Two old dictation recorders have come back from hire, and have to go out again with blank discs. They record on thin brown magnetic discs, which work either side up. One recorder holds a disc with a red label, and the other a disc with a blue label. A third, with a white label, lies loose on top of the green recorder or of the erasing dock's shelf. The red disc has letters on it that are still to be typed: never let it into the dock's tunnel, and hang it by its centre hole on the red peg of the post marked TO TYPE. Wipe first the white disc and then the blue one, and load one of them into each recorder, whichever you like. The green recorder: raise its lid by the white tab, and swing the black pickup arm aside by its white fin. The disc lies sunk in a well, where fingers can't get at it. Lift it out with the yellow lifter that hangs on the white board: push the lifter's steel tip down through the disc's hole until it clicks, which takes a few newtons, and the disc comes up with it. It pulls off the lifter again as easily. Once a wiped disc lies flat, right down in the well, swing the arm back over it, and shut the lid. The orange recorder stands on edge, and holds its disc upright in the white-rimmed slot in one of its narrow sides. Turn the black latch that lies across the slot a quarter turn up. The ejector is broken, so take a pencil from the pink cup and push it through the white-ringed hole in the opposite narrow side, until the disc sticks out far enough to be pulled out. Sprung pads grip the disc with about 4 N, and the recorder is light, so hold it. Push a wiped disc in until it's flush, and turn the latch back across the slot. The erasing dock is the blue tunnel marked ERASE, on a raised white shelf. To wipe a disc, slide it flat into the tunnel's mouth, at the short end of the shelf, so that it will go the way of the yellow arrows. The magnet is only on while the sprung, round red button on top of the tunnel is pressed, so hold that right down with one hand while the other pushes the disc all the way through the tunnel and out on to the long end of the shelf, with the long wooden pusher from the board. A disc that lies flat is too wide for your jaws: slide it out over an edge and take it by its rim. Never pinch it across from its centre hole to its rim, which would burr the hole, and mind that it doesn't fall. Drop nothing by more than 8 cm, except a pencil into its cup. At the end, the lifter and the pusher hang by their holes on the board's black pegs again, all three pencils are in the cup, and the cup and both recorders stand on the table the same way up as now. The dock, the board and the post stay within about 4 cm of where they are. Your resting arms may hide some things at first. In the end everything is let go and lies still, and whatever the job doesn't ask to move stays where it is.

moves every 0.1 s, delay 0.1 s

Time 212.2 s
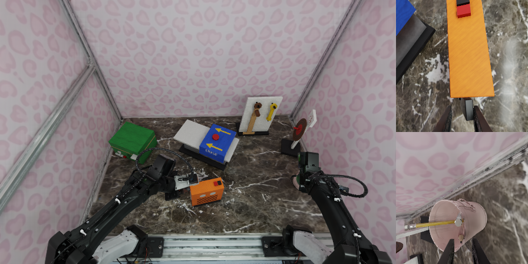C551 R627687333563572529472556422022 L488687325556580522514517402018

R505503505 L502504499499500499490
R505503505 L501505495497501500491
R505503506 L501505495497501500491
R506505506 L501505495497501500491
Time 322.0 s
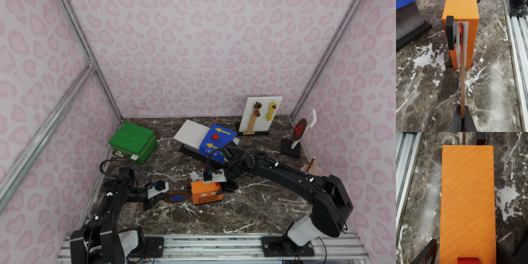C551 R519692329450586491481499598062 L468697320581557515518500402004

R496507503
R497507503
R497506502
R498503501500500500460
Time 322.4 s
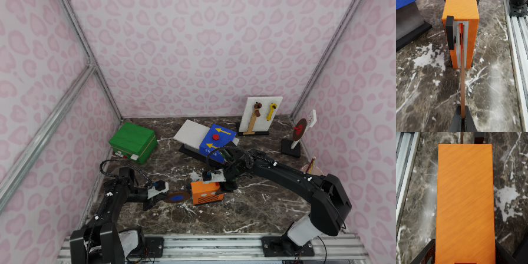C551 R518693330451587492482499598062 L468697320581557515518500402004

R498500501501500500460
R499500500500500500460
R499500500500500500460
R499500500501500500460
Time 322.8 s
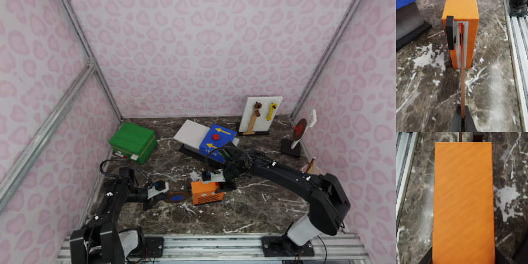C551 R518693330451587492482499598050 L468697320581557515518500402004

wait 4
L500500501
L501500502
L501499504501501500497
L500499505
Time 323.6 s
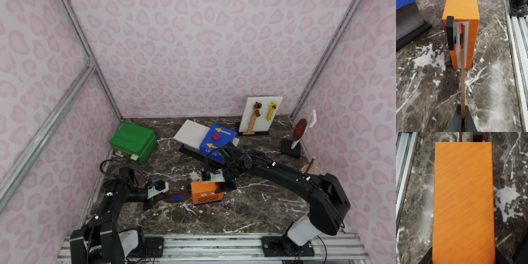C551 R518693330451587492483499598050 L468697320580557515517501402004

L500499503
hold
hold
hold
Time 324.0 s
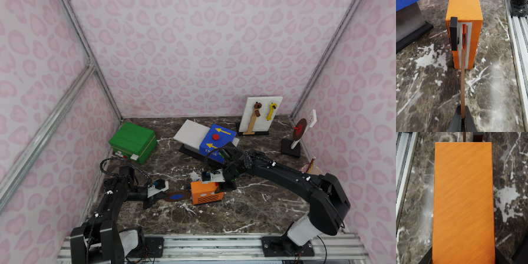C551 R518693330451587492482499598050 L468697321581557515517501402004

L502500500
L504500501
L505500501
L505499501
L504500501
L504500500
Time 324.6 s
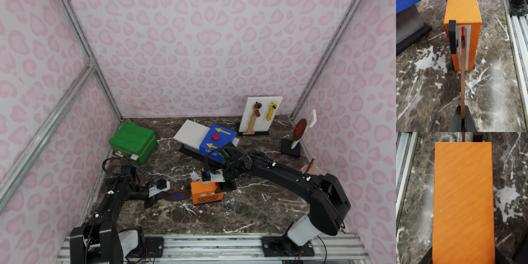C551 R518693330451587492482499598050 L469697321581557514515503401004

L505501500
L505501499
L505502500
L504503500
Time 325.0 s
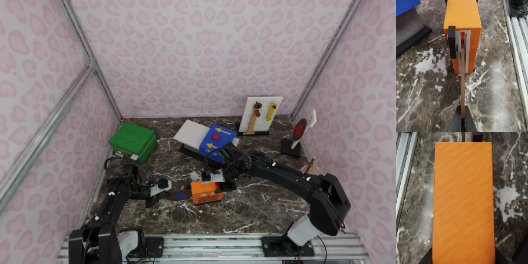C551 R518693330451587492483499598050 L471696322581557514515502401004

L504504500
L504504501
L503504501
L501504500
